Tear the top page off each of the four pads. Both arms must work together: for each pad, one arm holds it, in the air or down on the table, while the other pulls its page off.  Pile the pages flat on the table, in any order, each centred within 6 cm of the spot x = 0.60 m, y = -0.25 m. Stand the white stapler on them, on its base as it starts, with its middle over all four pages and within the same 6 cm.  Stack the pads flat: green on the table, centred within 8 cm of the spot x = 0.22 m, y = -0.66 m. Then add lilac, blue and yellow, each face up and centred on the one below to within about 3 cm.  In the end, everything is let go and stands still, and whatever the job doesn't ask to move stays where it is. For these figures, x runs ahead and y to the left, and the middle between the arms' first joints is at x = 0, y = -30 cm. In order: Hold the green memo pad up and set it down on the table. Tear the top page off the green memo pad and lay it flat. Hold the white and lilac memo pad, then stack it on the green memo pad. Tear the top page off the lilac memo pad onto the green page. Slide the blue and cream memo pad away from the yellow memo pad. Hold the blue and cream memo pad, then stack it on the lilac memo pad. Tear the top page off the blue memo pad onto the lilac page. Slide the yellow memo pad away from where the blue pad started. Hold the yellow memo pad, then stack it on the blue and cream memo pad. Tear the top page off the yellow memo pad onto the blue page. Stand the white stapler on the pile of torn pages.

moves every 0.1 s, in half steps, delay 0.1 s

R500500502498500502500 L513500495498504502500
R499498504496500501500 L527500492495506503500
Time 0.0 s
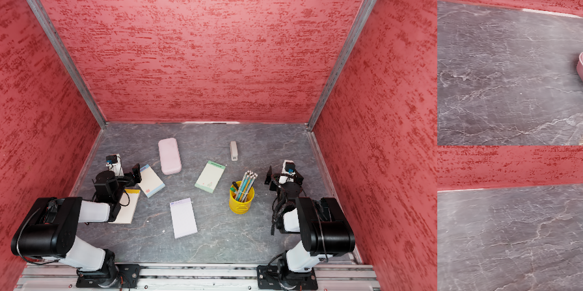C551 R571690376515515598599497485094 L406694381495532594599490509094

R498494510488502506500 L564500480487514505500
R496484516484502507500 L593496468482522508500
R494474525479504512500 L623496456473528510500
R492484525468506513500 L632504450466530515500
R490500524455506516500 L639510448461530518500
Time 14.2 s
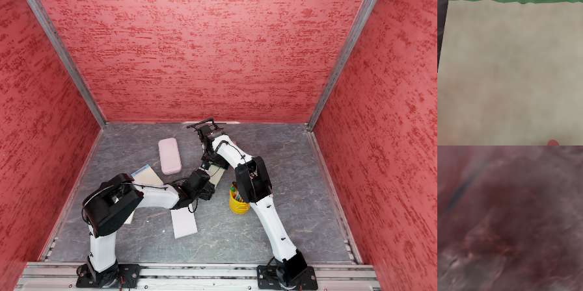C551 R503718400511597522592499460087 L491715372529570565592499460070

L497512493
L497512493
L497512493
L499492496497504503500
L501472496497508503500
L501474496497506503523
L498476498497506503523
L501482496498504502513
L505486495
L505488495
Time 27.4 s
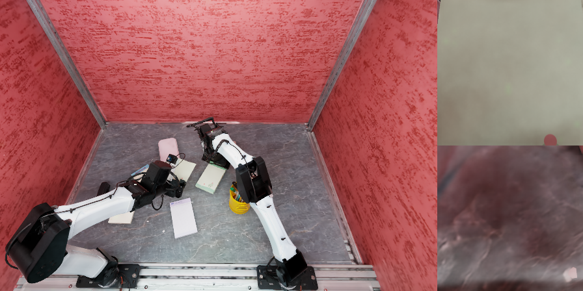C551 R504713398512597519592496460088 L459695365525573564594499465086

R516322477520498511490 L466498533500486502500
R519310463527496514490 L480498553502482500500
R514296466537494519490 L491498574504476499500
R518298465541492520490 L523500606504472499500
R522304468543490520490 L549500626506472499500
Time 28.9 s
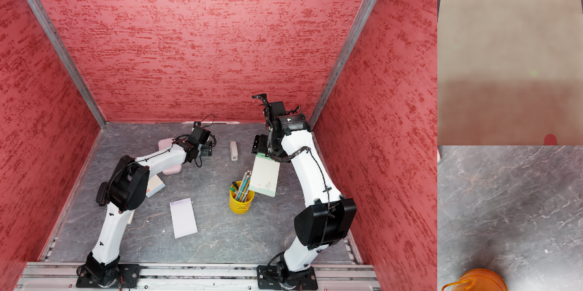C551 R556662368505595530597502477088 L481705414502573569600500497086

R591560445497464495490 L501574525
R572578461505464497490 L503560523504496499500
R547596482512468501490 L501548521
R534602502520470503490 L498546518
R522596519524476503490 L495542513
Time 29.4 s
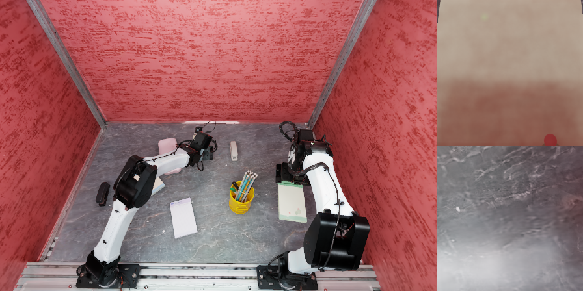C551 R572683353505598517599497489088 L482712416502572569600499498086

R520586529528480502490 L493542511
R515566540530484503490 L492540508
R511554543528486502490 L490542506
R505544548524488501490 L490542506499496506500
R502546546520492503490 L490542506497496505500
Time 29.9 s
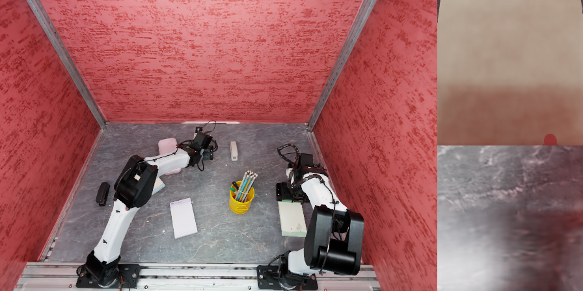C551 R576705349503598520600498497088 L482712417503571570600498498086

R499544539514494503490 L490542506497496505500
R498536534511494505490 L490542506
R498522534511496505490 L490538506
R497514532511496505490 L490538506
R496508528509496504490 L490538506
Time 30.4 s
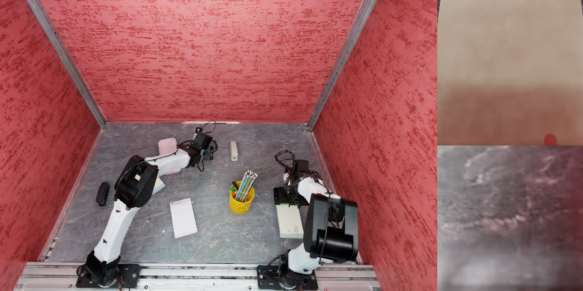C551 R577716351503598521600497498088 L482712417503571570600498498086

R496506526507496504490 L490536506
R495500523507496504490 L490536506
R496496519507496504490 L490538506
R496492518507498504490 L490538506
R496492518507498506490 L490536506
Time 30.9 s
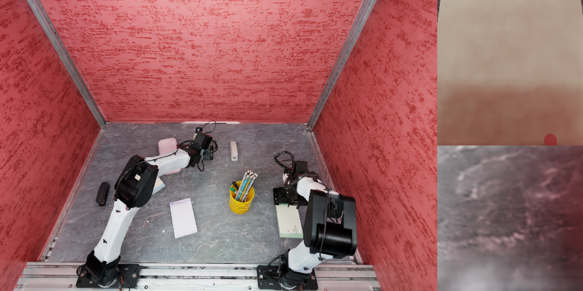C551 R577718352503598521600497498088 L482712417503571570600498498086

R496490518507498506490 L490538506
R496490518507496506490 L490538506
R494490517507496506490 L490536506
R494490517507496506490 L490536506
R494490517507496506490 L490536506
R494490517507496506490 L490536506
R494490517507496506490 L490538506
R494490517507496506490 L492532506
R494490517507496506490 L494516507
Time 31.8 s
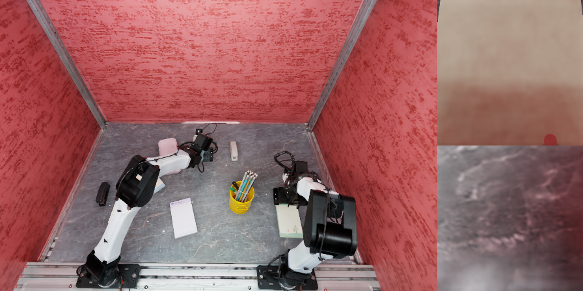C551 R577718352503598521600497499088 L481716416501573569600500498086

R494490515505498503490 L498498510
R499492514 L498496510
R501492513 L498496510
R501492513 L498496510
R501492513 L498496510
R501492513 L498496510
R502492511 L498496510
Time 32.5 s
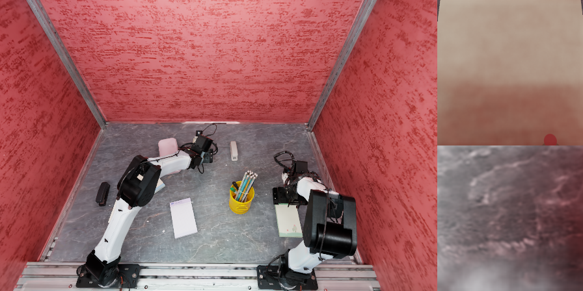C551 R576718353501597522600499500088 L481717416500573568600501499086

R502492511 L498496508
R500494508 L498498508
R501496506 L501498504
R501496506
R501496506
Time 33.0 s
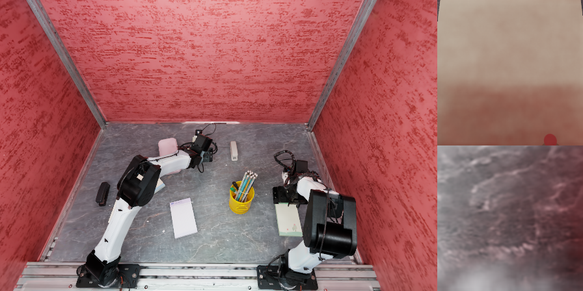C551 R576717354501597523600499500088 L481717417500572569600500499086

R501496504
R501496506502500500514 L502502500500500500514
R501496504502500500507 L502502500500502500507
R501498504502500500507 L500502500500500500505
hold
hold
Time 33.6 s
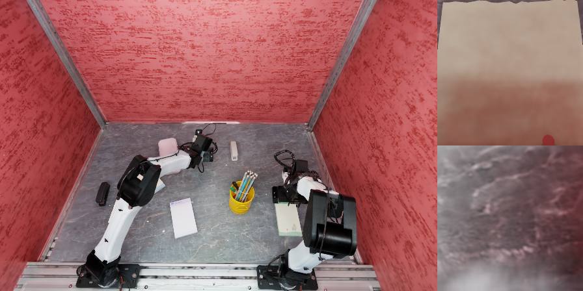C551 R576717354501597524600499500093 L481717418500572569600500500092

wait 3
R500488502 L500490498
R499478504 L501482496
R501446506 L499450494
R499420506 L500422490
R493388494 L487388475
R486368480 L474356461502502498500
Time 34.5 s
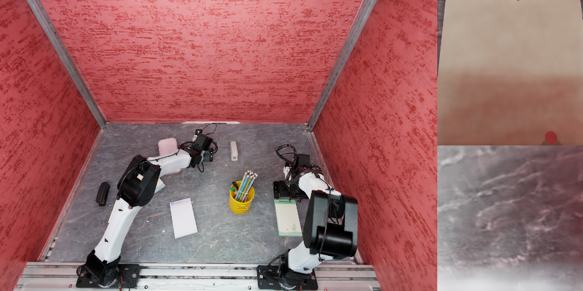C551 R577707359501596527600499500093 L480715417499574567600502500092

R468364443491498502500 L441364435505506497500
R455370412487496501500 L409400414503508497500
R424390390481494502500 L385452400498510500500
R403406386477494501500 L386478404496512499500
R380434399476496499500 L396482409498514498500
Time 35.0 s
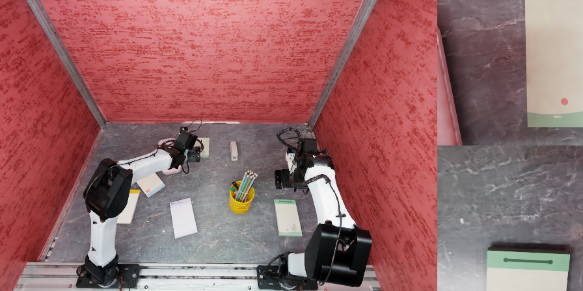C551 R566680351499596529600499506093 L461700401498575567600502501092

R371458411476500497500 L406474409503516495500
R366480424479504495500 L408466409506518493500
R368490439481508494500 L407466411508520494500
R371496456483510492500 L405472411505520495500
R372502469486510491500 L406480407503520497500
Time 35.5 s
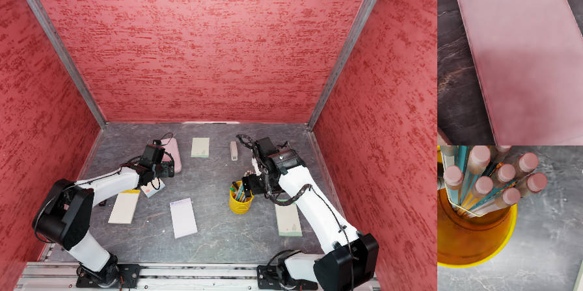C551 R537673341495598519598502519093 L439699383500576565600501498092

R370504475488510491500 L409486405503522497500
R370502476490510491500 L410490401500524498500
R369506480490508491500 L426494409500524498500
R368512484492506490500 L443500417498526500500
R372528493490502490500 L482506443496526499500
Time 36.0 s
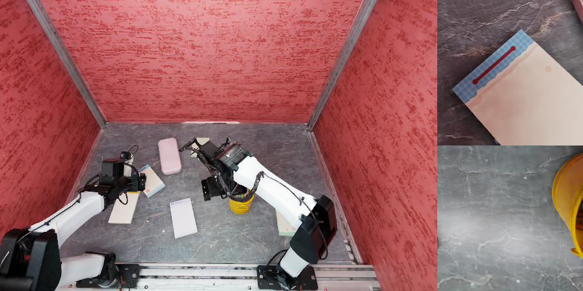C551 R501674337495599511597502524093 L413695366502574568600501497092

R375540500490500490500 L507512461494524499500
R392562516490500490500 L522512474495520497500
R404576527490498490500 L523510479497516497500
R423584530492498490500 L521508480497514497500
R434582530494498492500 L519508482497512497500
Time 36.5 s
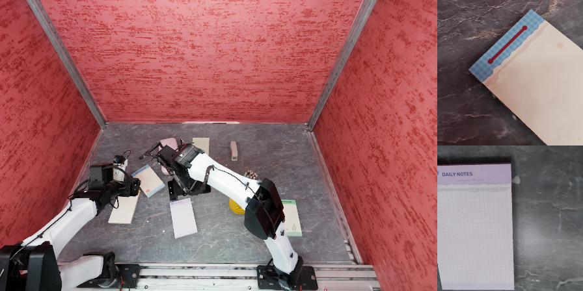C551 R476685342497600506596501527093 L412696364505575566600501492092

R450568519495498493500 L517508481497512497500
R456554514 L516506483498512498500
R475530502 L518506484498510498500
R491514496 L518506484498510498500
R502506490 L516506483498510498500
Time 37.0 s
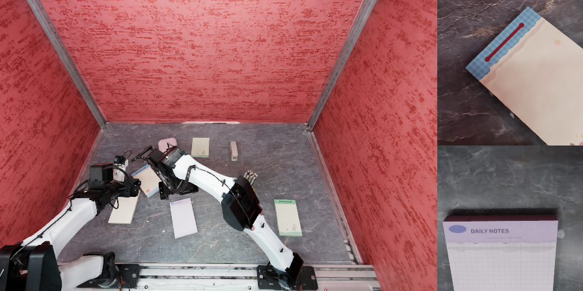C551 R466697348498600504596501528093 L412696363505575566600501491092

R504504491 L514506485498508498500
R504504491 L514506485498510498500
R504504491 L516506485498510498500
R504504491 L516506483498510498500
R504504491 L516506483498510498500
R504504491 L516506483498510498500
R504504491 L516506483498510498500
R505504495 L516506483498510498500
R509504498 L516506483498510498500
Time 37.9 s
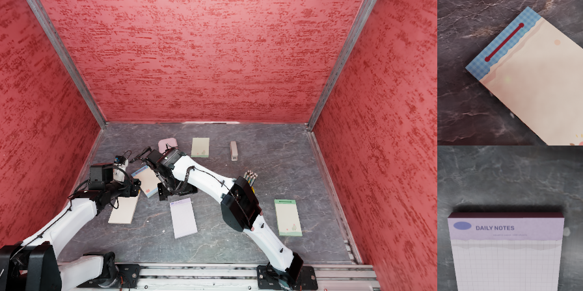C551 R466697346498600504596501529093 L412696363505575566600501491092

R508504500 L516506483498510498500
R508504502 L513504487498508498500
R508504502 L508500492
R508504502 L505500497
R508504502 L505500497
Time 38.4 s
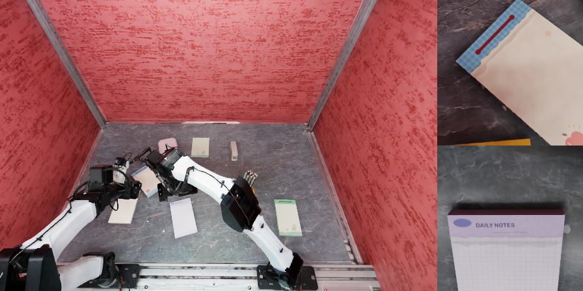C551 R466697346499600504596500528093 L413697361508576565599500488092

R508504502
R506504501
R504504501
R504504501
R504504501
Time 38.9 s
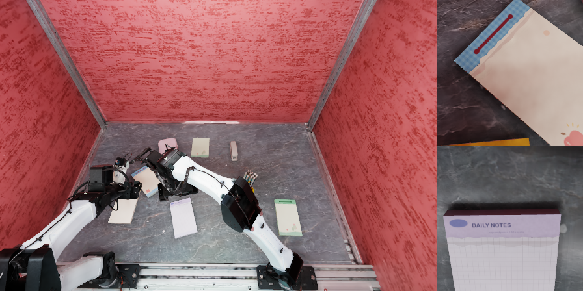C551 R466697346500600504596499528093 L413697361508576565599499488092

R504504501
R504504501
R504504501
R502504500
R501510504
R498516508500500500500
R488532518503500505500
R479546528506500508500
R474562535506498510500
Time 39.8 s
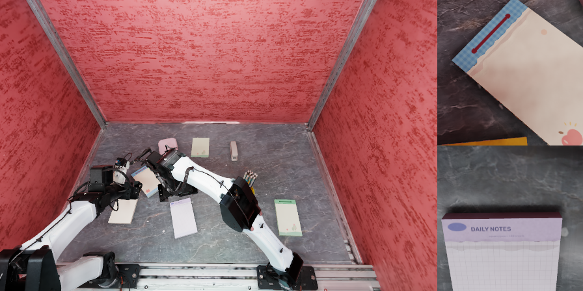C551 R466700347499600504596499528093 L414697361509576565599499488092

R468570540508498512500
R475564535506498508500
R484554527503498505500
R488538518
R493530513500496502500
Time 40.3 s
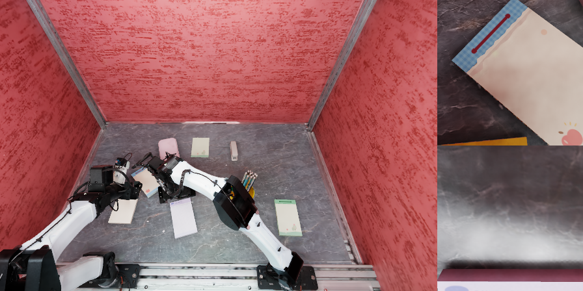C551 R463711351498600506596501528093 L414697361509576565599499488092

R498520510
R498514510
R498508510
R496504509
R496504507
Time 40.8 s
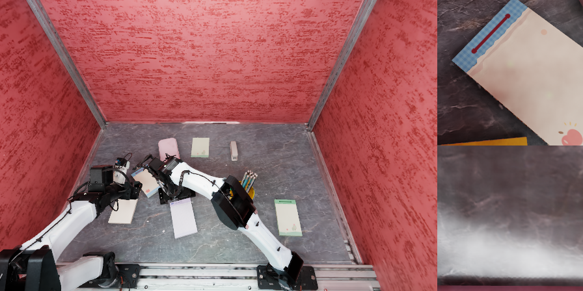C551 R463713351498600505596500529093 L414697361509576565599499488092

R496504507
R496504509
R496504507
R496504507
R496504507
R496504507
R496504507
R496504507
R496504507
R499504504
R500504500
R498504498
R498504498
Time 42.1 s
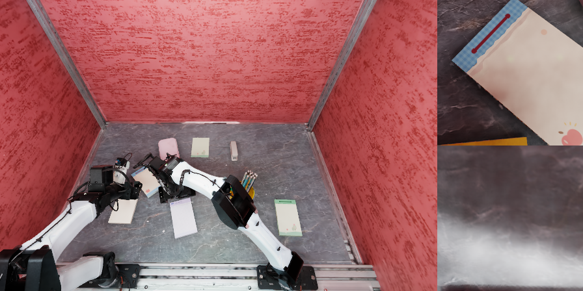C551 R462713352497600506596501529093 L414697361509576565599499488092

R500504498
R500504498
R498504498
R501504496
R500504498
R500504498
R501504496
R501506496
R501508496
R503516495497500497500
R503522495497500495500
R505528495495500495500
R506528493495500495500
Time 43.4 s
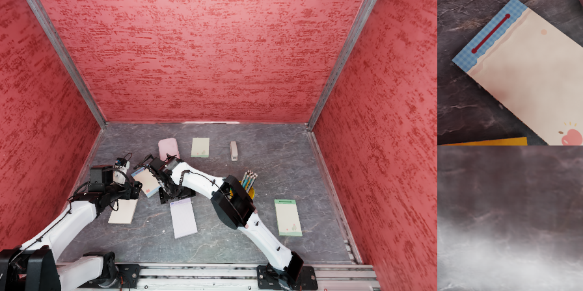C551 R463715352498600505596500529093 L414697361509576565599499488092

R503518495
R501508496
R501504496
R501504496
R501504496
R501504496
R501504496
R501504496
R501504496
R501504496
R501504496
R501504496
R501504496
R500504498
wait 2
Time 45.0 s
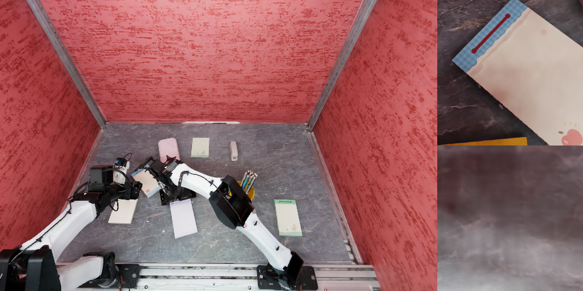C551 R463718352500600504596499529093 L414697361509576565599499487092

hold
hold
hold
R500500498500500500460
R500500498500500500460
R500500498500500500460
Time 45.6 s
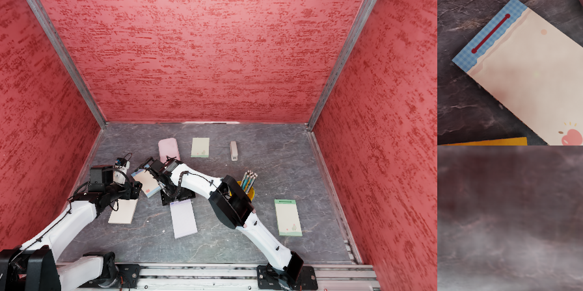C551 R463718351500600504596499529087 L414697361509576565599499487092

R500500498500500500460
R500500498500500500460
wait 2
R500492500
R500486500
R502466500497502497490
R502446500495502497490
R523436517494518499490 L510500494
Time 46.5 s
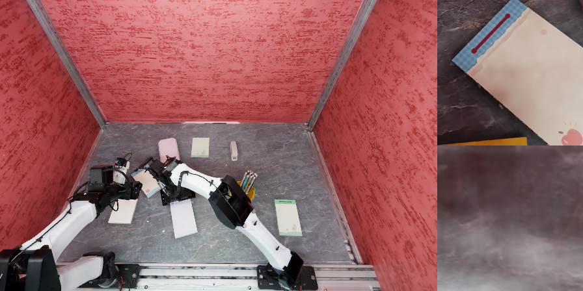C551 R463717352500600503596499529087 L414697361509576565599499487092

R550438534494536499490 L520500486
R579458549493554496490 L549502464502500500500
R588462563497566497490 L568504446502498498500
R579472559500566500490 L585506431
R565476548502560502490 L586506427500488498500
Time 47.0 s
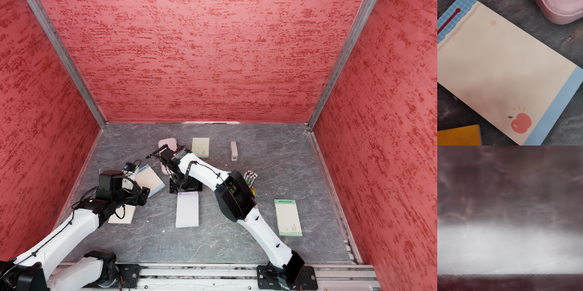C551 R473715361504600498600496505087 L426697355515574566598499479092

R532480530506540508490 L582508428500484500500
R507484522512524509490 L571510430500478502500
R495490513513512507490 L565510433502474502500
R493494513514508503490 L564508437504472501500
R495498513514506501490 L566504443508470502500
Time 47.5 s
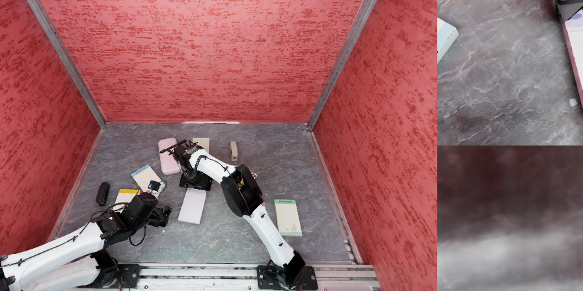C551 R481718364503600497599497485088 L450699337520575563595499470092

R495500513514504501490 L573496451511470498500
R495500513512504501490 L571496461513470495500
R495500513513502499490 L563504467514472493500
R497498512511502498490 L548510478512474492500
R497498512511502498490 L538510486512476494500
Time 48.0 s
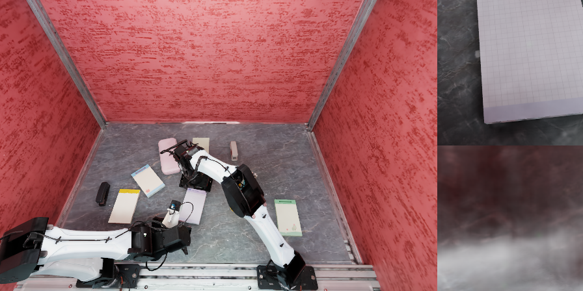C551 R481718364502600499599498484088 L468704321517575564596502473092

R497498512511502498514 L520500501512480494500
R497498512509502498507 L508490508511484496500
R497498512509502498507 L501484515509486496500
R498494510509502498500 L499484514509490498500
R498494508507502497500 L499486514508492500500
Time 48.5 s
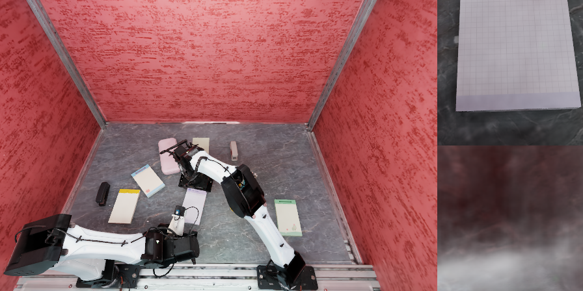C551 R480719365501600501599499483093 L471706320515574566598499479092

R499494506505502497500 L499488512508492502500
R499492506 L499488512508492502500
R499492506 L499488512508492502500
R499492506 L499488514510494502500
R499492506505502497500 L497488514510494502500
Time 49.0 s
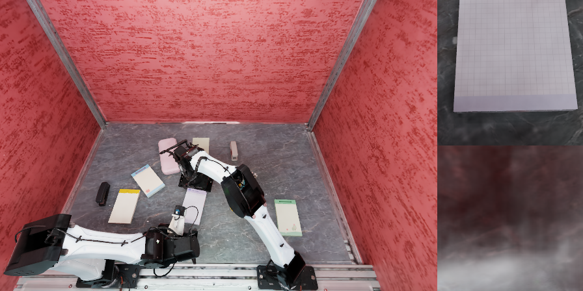C551 R480719365501600501599499483093 L471706320515574566598498480092

R499492506 L497488514509494504500
R499492506 L495490511509494504500
R497490505 L497490512507494504500
R497490505505502497500 L497490512507494504500
R499492506 L497490512507494504500
R499492506 L497490512508494502500
R499492504 L497490512508494502500
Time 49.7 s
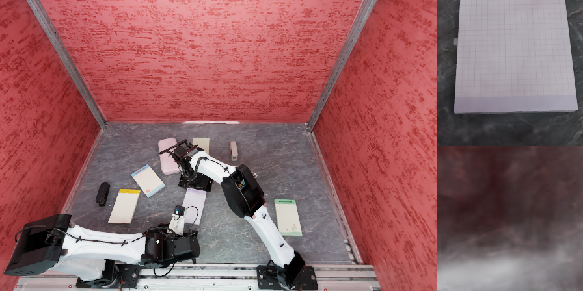C551 R480719366502600502598499483093 L471705320515574566598498480092

R499492504 L497490512507494504500
R499492504 L497490512507494504500
R499492504 L497490512507494504500
R499492504 L497490512507494504500
R499492504 L497490512508494502500
R499492504 L497490512508494502500
R500496502 L497490512507494504500
L497490512507494504500
L497490512507494504500
L497490512508494502500
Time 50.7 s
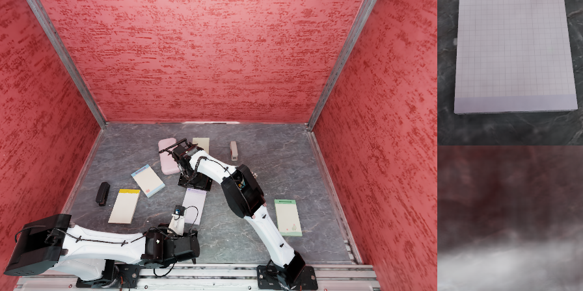C551 R480718366502600503598498482093 L471705320515574566598498480092

L497490512508494502500
L497490512507494504500
L497490512507494504500
L497490512507494504500
L497490512507494504500
L497490512508494502500
L500492518508494502500
L502496525507494504500
L507506541507494504500
L514514556507496504500
L519522568507496504500
L526526567
L524528555
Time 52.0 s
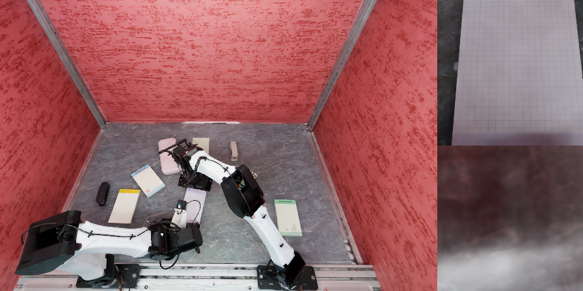C551 R480718366503600503598498482093 L472709328512573568599499484092

L523524542
L520518529
L515516524
L507512516
L501510513
